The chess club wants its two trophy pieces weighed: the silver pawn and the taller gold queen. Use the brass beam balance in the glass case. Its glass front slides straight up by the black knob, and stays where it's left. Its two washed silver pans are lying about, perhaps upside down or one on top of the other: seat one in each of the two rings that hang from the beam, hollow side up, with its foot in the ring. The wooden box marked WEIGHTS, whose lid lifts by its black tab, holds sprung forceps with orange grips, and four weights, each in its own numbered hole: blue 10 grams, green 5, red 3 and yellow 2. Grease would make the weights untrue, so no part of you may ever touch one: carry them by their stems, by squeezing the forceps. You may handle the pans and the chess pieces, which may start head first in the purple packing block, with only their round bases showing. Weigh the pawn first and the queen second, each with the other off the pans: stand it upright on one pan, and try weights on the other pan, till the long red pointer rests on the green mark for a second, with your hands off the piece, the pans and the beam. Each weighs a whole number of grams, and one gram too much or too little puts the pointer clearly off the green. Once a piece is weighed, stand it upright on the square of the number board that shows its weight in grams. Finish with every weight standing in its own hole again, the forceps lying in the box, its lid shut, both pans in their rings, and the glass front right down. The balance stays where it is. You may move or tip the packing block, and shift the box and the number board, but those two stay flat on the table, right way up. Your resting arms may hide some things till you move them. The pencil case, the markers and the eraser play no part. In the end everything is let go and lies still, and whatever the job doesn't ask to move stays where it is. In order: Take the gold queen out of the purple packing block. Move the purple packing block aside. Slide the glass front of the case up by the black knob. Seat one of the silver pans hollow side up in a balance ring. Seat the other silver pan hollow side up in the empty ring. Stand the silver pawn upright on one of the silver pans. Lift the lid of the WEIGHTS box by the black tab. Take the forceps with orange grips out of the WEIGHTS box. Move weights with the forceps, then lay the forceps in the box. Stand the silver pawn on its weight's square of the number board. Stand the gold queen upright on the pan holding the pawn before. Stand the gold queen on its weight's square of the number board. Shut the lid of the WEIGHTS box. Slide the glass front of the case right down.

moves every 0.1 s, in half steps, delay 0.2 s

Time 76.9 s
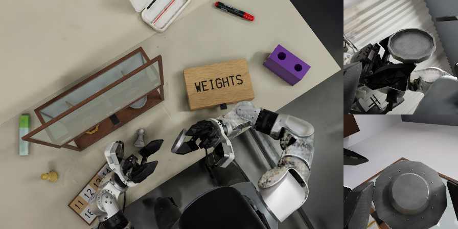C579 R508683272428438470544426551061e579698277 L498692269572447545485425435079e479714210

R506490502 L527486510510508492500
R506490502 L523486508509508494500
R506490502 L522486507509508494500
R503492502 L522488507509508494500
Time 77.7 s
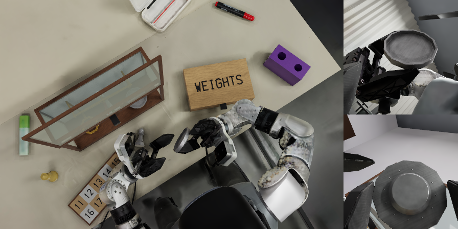C579 R509682273430436469545426551061e579698277 L503689271570438536476432430079e482715214

L509492501
L509492501
L509494501
L507494500
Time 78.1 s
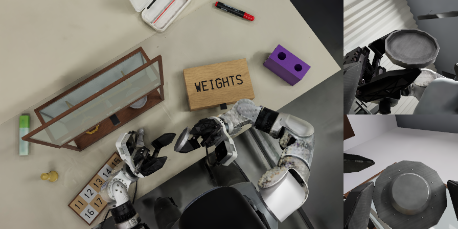C579 R509682273430436469545427551061e579697277 L503689271570438536476432431079e482714215

L506494499
L503496499
L503496499
hold
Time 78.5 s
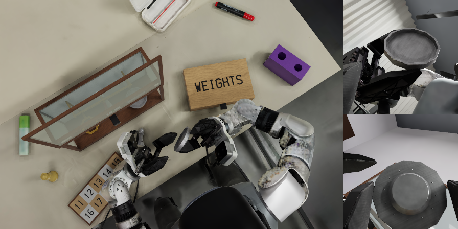C579 R509682273430436469545427551061e579697277 L504689271570437535474433430079e482715215

hold
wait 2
L509486508502500501500
L519474515502500504500
L522466517
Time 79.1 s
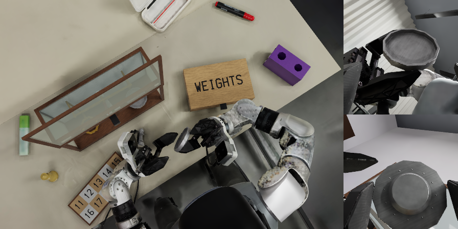C579 R509682273430436469545427551061e579697277 L505688272570438534475433430079e482715216

L524468515501498503500
L520472513
L521476511
L513486506500500500494
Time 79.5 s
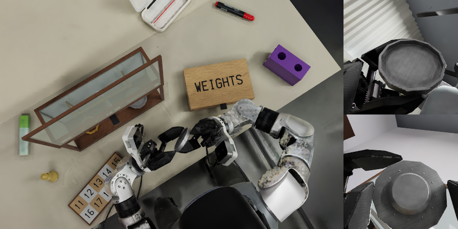C579 R509682273430436469545427551061e579697277 L509683274571438534476433429079e484715219

L506494502500500500494
L500500500500500500488
L500500500500500500488
L500500500500500500488
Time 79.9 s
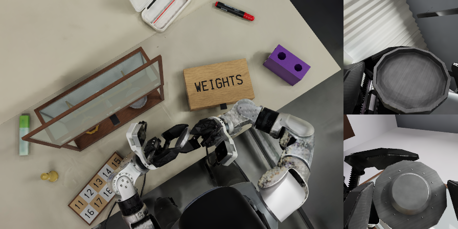C579 R509682273430436469545427551061e579697277 L511680276571438534476434429072e486715220

L500500500500502500488
L500500500500502500488
L500500500500500500494
L500502500500500500494
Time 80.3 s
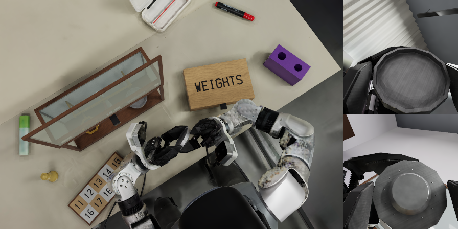C579 R510682273430436469545427551061e579697277 L511680276571438534476434429061e486715220

L500500500500500500494
L500502500500500500504
hold
hold
hold
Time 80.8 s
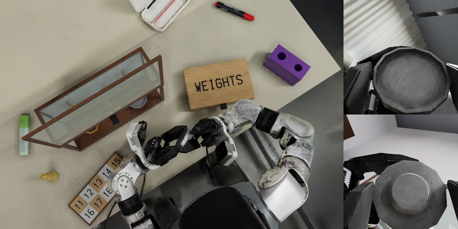C579 R510682273430436469545427551061e579697277 L511680276571438534476434429061e486715220

hold
R498500499500500500518
R498500499500500500518
R498500499500500500513
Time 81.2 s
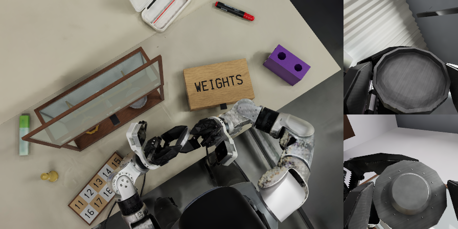C579 R510682273430436469545427551063e579697277 L511680275571438534476434429061e486715220

hold
hold
hold
hold
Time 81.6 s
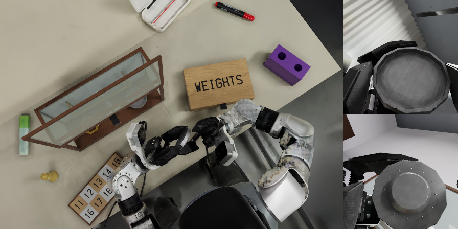C579 R510682273430436469545427551078e579697277 L511680275571438533476434429061e486715220

R516514508
R531528515
R543544518 L489510495498496503500
R545546519 L475520491497494508500
R530532512 L473520490496486514500
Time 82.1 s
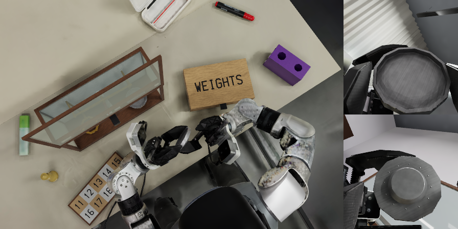C579 R513685275430435470546428551078e580698277 L511681276571439534477433429061e485715219

R515518507 L475514494495480518500
R505506503 L479510496494474525500
R502504501 L477508495492472528500
L475508494490470530500
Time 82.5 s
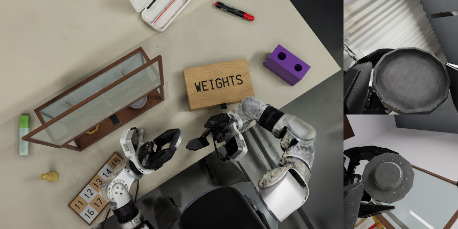C579 R517689276430435469546427551078e580698276 L507685275573447544489428431061e484715215

L475508494490470530500
L474508495491470532500
L474508495491470532500
R477492495490510489494 L472510496489468531500
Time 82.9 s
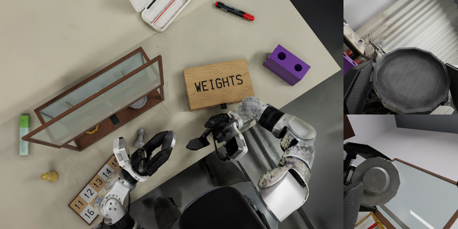C579 R517689276430435469545427551078e581698276 L502689275571466562518424438061e483715210

R453484489480518480494 L470512495489468531500
R440470490471524479488 L469514497489470531500
R436468492466524478488 L468514498489470531500
R438472496463522476488 L464516501489470531500
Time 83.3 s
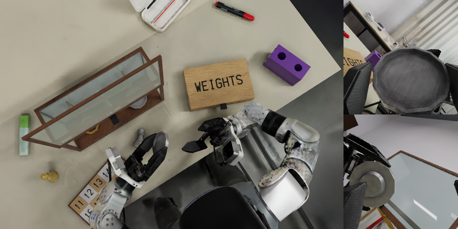C579 R511688274422441480542426553070e583699273 L497692275562485577544425450061e482715205

R440476497461518475488 L461518501488468530500e490492472
R448478500459512476488 L456520502487468532500e487490472
R452482500457506477490 L453518503488468530500
R462486504455500478494 L448520507488468530500
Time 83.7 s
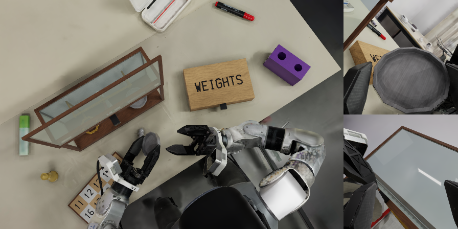C579 R501683274413451501539433562052e585699270 L490696275548503588565432467061e481714202

R467488507455496481500 L441526510488468530500
R475488510454492482500 L432532513486466534500
R480490513455490485500 L428532513486464534500
R487490516455486488500 L431532511486464534500
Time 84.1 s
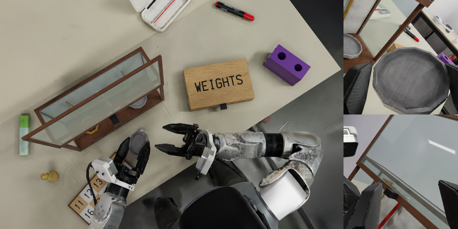C579 R495681276408463513532447578046e584700271 L481701277530517594581443484061e479713200

R493492519457484489500 L435534508488466533500
R497490519456484491500 L437534505487466535500
R498490518457482493500e502490508 L438536503489466536500
R502488516457482493500e505488508 L445532500489466536500
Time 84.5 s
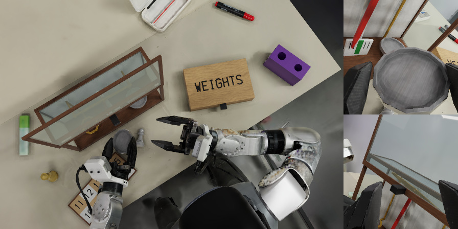C579 R494681279405473514524465591046e584699273 L472706278510527596590456503061e479713199

R504486517457482493500 L446532499491466537500
R507488514458484492500 L449530498492466535500
R508486510458484492500 L450530496492466538500
R513484506458484492500 L453530496493466536500
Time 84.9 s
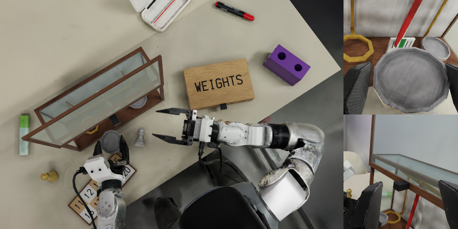C579 R494680283403481512514489598046e585696274 L463713279486534593594475523061e482714198

R513484501460484491500 L457530493492468535500
R511486498473488494500 L467520496495478526500
R513486494471490493500 L481508497497488515500
R518486495469490492500 L491500496500494507500
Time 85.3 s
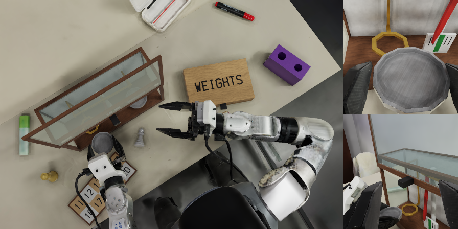C579 R496678285401489508506513599046e588690276 L457719278464533587591494540061e485715197

R516488494475490491500 L493498496
R513488491480492494500 L495496497
R513488491484494495500 L494496498
R515490491484494495500 L494496498
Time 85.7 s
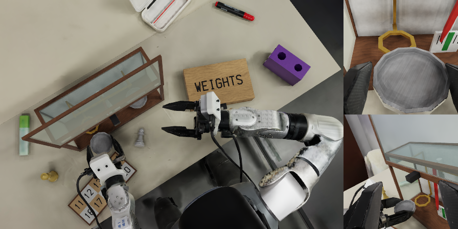C579 R499677285400494505503529596046e591684277 L456720278460533586590498543061e485715197

R515488491484494495500 L495496497
R514488490484494495500 L497498498
R508490491491496496500 L497498498
R503492495 L498496499
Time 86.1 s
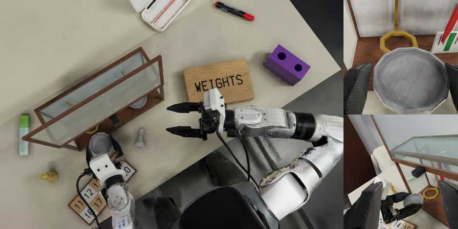C579 R501676284400499502502539592046e593680276 L455719278459532585590498543061e485715196

R501494498
hold
hold
hold
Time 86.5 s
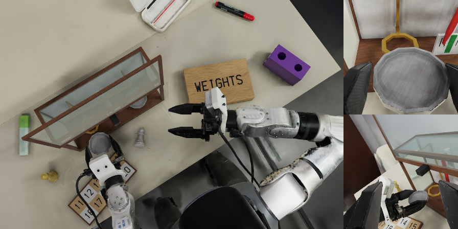C579 R502674283400499501501542591046e594678276 L455719278459531586590499544061e485715196

hold
hold
hold
L485506519
